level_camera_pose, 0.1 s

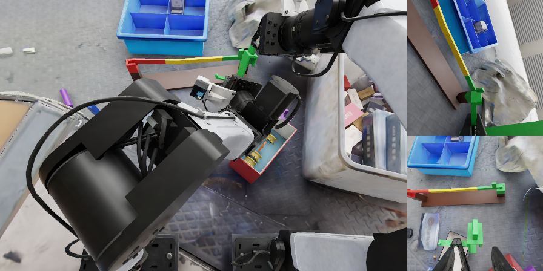R 127 348 362, -29 75 59, 96 25 15, 40. L 63 457 346, -22 35 91, 36 -83 41, 4. Camera 659, 0 92 39, 100 0 0
R532587340471575559596525515040 L516614336478535591536417541004

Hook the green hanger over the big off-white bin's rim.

R531589343471576559596525514040 L516614336478535591537417542000
